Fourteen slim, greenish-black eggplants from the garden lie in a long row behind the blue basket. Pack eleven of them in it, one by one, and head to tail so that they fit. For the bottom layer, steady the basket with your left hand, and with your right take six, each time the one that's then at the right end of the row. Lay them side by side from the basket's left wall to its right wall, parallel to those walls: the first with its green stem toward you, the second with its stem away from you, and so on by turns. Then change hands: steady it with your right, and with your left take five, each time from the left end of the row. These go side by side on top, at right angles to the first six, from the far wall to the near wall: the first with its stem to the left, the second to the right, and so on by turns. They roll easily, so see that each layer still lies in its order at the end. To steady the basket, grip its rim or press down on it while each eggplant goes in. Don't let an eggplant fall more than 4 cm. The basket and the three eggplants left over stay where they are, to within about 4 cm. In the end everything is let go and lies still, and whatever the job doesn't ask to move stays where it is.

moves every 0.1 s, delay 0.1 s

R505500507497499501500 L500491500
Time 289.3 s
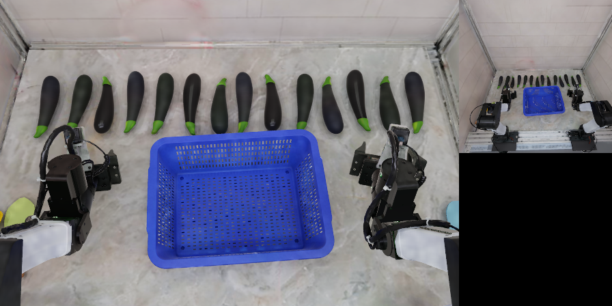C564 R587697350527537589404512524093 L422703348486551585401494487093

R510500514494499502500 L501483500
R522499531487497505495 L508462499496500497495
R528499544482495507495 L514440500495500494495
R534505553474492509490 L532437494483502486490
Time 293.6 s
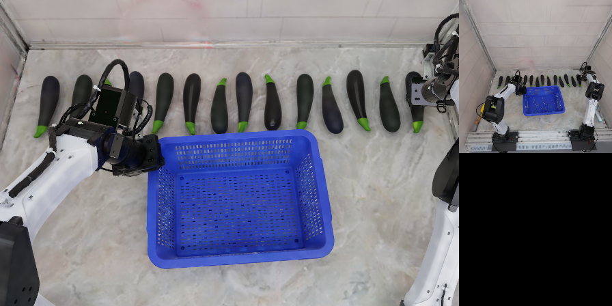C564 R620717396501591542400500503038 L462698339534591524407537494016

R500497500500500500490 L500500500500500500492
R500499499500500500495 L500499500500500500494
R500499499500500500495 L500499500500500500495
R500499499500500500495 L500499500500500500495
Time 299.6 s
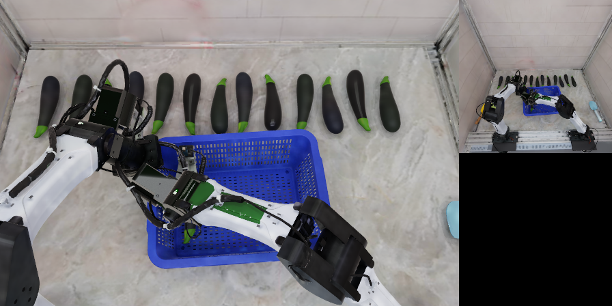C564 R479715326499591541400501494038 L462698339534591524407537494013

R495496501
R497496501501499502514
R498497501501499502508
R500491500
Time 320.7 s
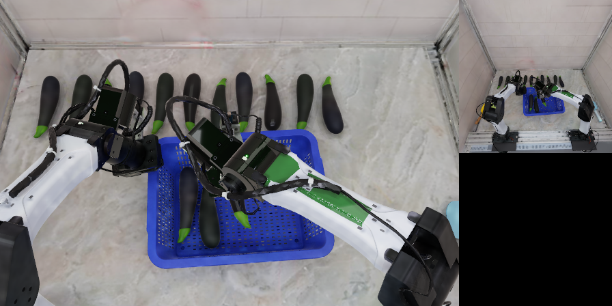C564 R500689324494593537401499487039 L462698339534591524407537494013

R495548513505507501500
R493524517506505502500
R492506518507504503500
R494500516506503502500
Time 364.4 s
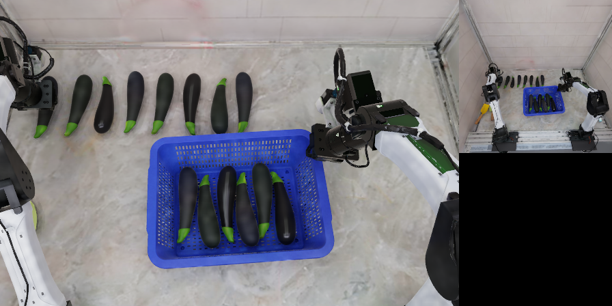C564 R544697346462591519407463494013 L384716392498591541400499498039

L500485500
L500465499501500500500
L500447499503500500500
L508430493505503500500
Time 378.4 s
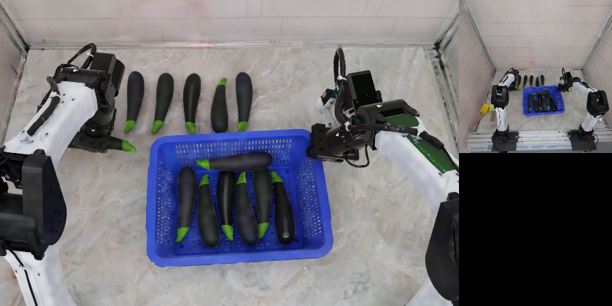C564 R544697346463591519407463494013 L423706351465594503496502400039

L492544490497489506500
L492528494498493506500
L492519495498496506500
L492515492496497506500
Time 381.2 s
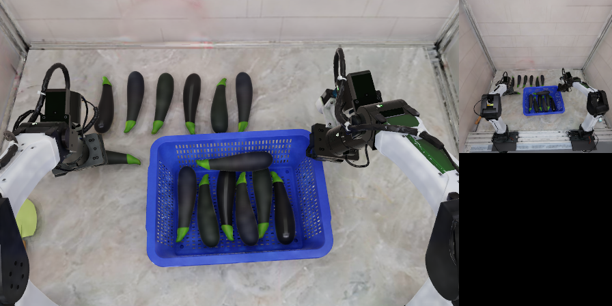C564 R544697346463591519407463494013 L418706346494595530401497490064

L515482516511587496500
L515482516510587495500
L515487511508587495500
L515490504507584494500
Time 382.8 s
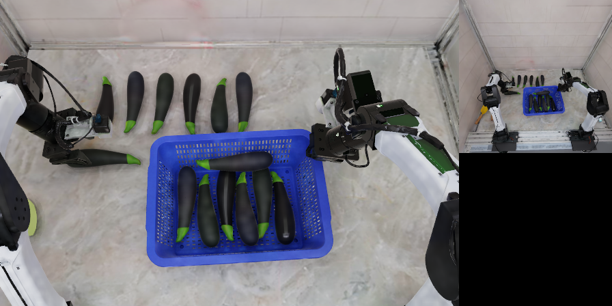C564 R544697346463591519407463494013 L423702350539592502495500600064

L502499502
hold
hold
hold
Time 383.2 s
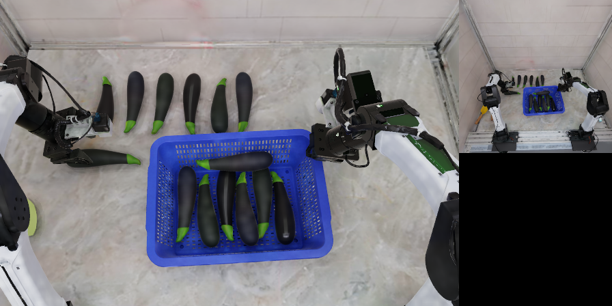C564 R544697346463591519407463494013 L423701350541591503496499600064

hold
L498509503500498501500
L497517505500496501500
L497532505500496501500
L497546502498496500500
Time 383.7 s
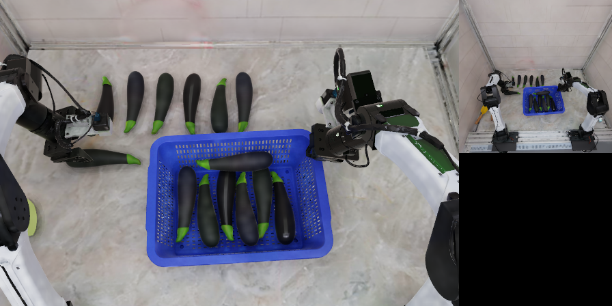C564 R544697346463591519407463494013 L423704352540591505495496600064

L498545501497497500500
L498537502499497501500
L498521503
L499510502
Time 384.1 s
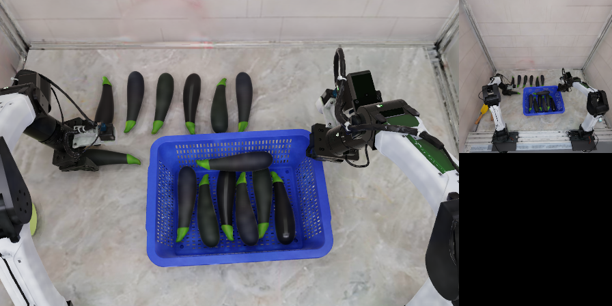C564 R544697346463591519407463494013 L423715351541591504494499600064

L499506501500498501495
L499505498498498501495
L500506497497498500490
L500505496497498500490
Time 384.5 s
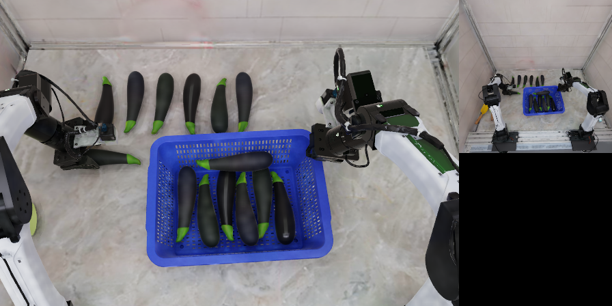C564 R544697346463591519407463494013 L422715353540591506493497600056

L500505496498499500490
L500505496498499500490
L500504497498499501490
L499502499499500501490
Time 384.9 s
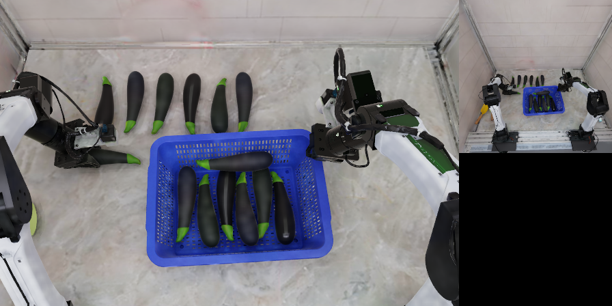C564 R544697346463591519407463494013 L423716352540591505492498600042

L499502500499500501490
L499501500500500501490
L499501500500500501490
L499501500500500501495
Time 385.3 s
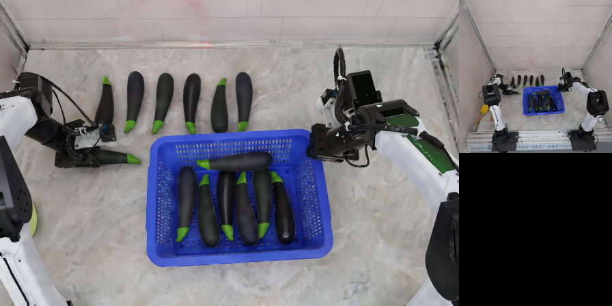C564 R544697346463591519407463494013 L423716352540591505491499600040

L499501500500501501495
L499493500500501501495
L500486500500501500505
L500466499
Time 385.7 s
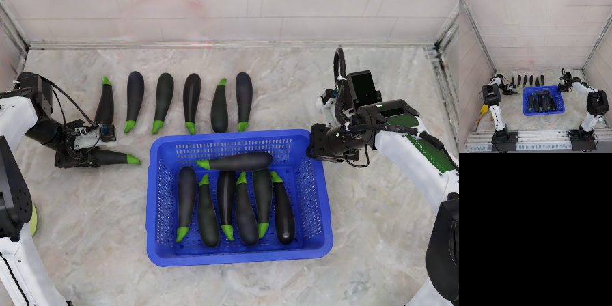C564 R544697346463591519407463494013 L422716351540592504491499600040

L500447500
L501423501
L502406498
L512399492504500500500
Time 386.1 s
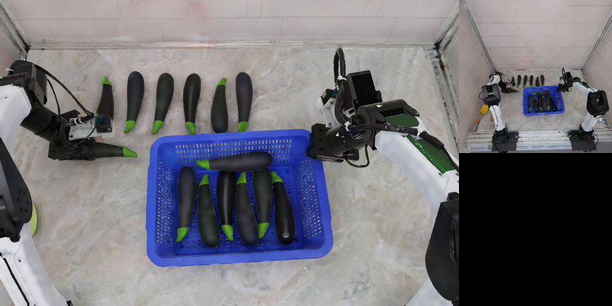C564 R544697346463591519407463494013 L422706353539592503492500600040

L522400484506501499500
L548423474501501498500
L570445470497501498500
L586465469496501497500
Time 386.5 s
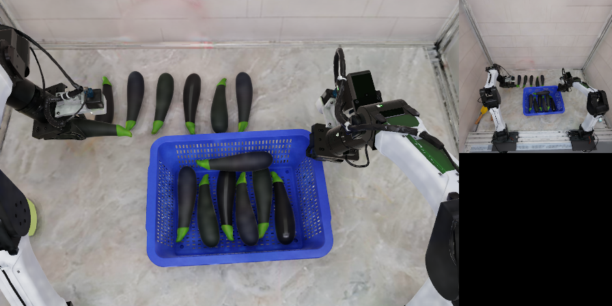C564 R544697346463591519407463494013 L430681351538592507492496600040

L589477469497500498500
L583482472499497498500
L579481479503496498500
L579483484506495497500
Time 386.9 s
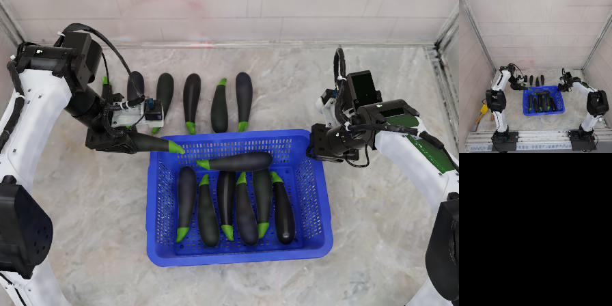C564 R544697346463591519407463494013 L459679341538592497498504600040

L580485485506495497500
L580491486506495497500
L580496487506495496500
L569511490506494496500
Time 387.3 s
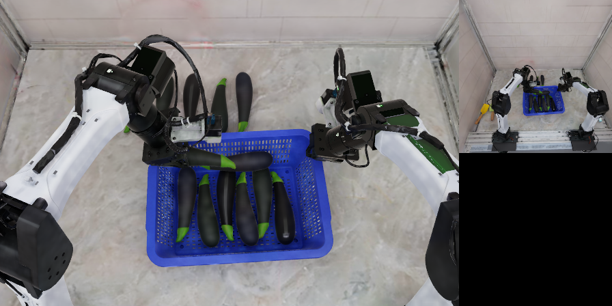C564 R544697346463591519407463494013 L482680334537593497499503600040

L560524493505494496500
L539528502505494496500
L524525509505495496500
L513512513506496496500
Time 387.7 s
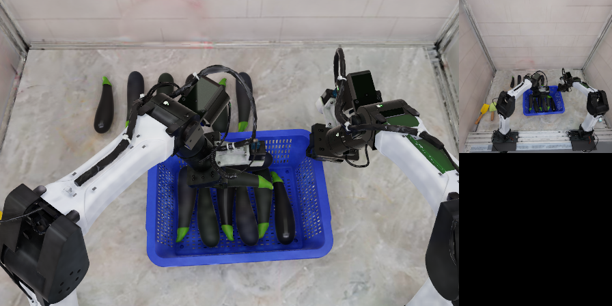C564 R544697346463591519407463494013 L499690328537593498497504600040

L510500512506498495500
L509492510506499495500
L508491507505500496500
L506492505504500496500
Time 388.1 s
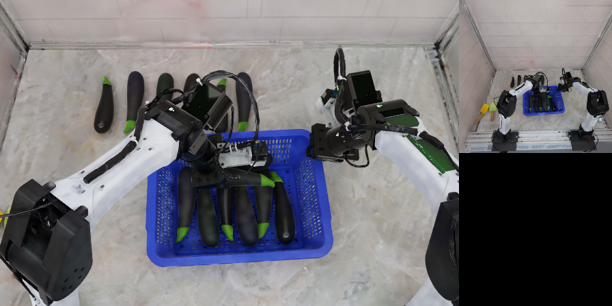C564 R544697346463591519407463494013 L500693330538593501494501600040

L506492504503500497500
L505493503503500497500
L504493501502501498500
L502493501
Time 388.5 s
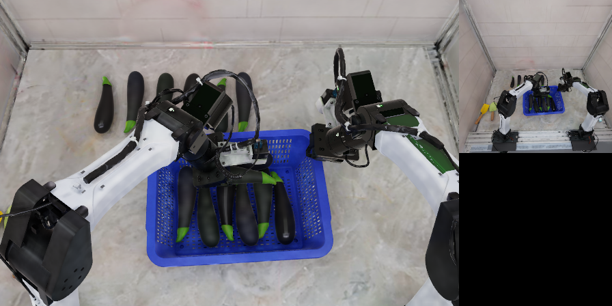C564 R544697346463591519407463494013 L501693331539592503493500600040

L501494500
L501494500
L501494500
L501494500
L501494500
L501494500
L501495500
L501496500
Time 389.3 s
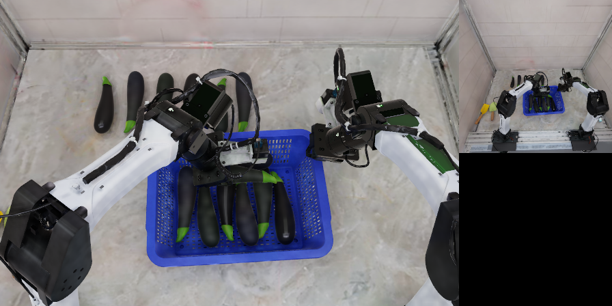C564 R544697346463591519407463494013 L501692331539592503493499600040

L501497500
hold
hold
hold
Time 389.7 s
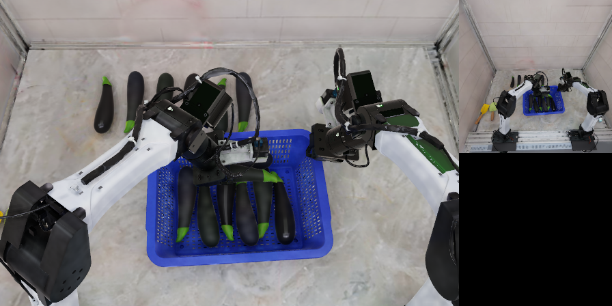C564 R544697346463591519407463494013 L501692331540592503494499600040

hold
L500508501
L500517502
L500529503
L500540502
L500541501
L500539503
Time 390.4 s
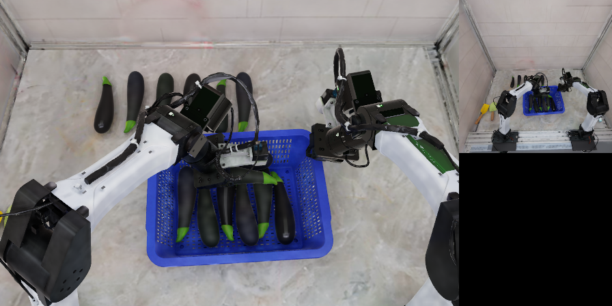C564 R544697346463591519407463494013 L501696331541591504494498600040

L500532503
L499529501
L498525500497499502500
L497524499496499502500
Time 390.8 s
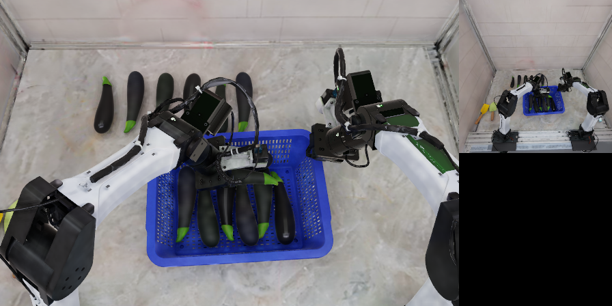C564 R544697346463591519407463494013 L502698333542590506494496600040

L496524497496499502500
L496524497496499503500
L496522496496499503514
L497513498497499502507
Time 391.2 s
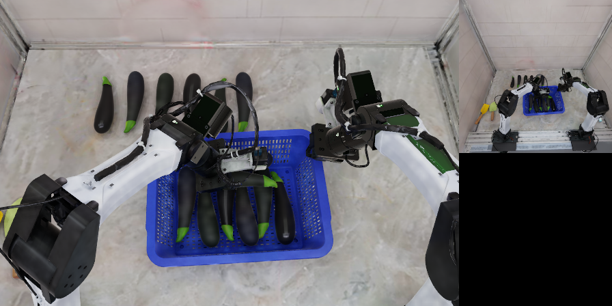C564 R544697346463591519407463494013 L502703332541591504495498600043

L498498500
L499487501
L499479501
L499471501
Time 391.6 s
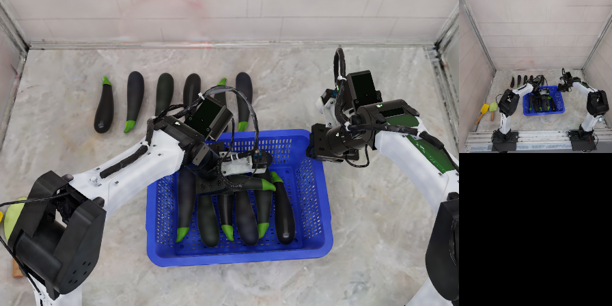C564 R544697346463591519407463494013 L501704331540592502495500600047

L499454501
L498441500
L476440513501488499500
L453446525501476499500
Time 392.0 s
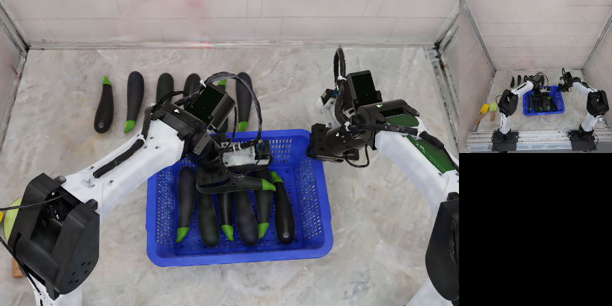C564 R544697346463591519407463494013 L502692334540591504494499600047

L430462535499464500505
L423472542500458501505
L424480544500456501506
L426484544501456501500
